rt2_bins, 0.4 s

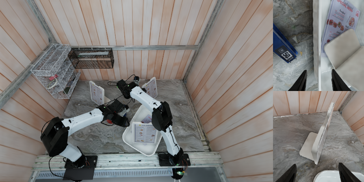R 438 -100 201, 63 -50 -59, -42 -86 28, 74. L 215 15 98, 0 -49 -87, -46 -78 43, 44. Camera -119 -61 883, 63 0 -77, -2 -100 -1

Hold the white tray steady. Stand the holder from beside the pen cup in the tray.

0 150 120 112 131 124 132 54 129 113 106 127 125 129 133
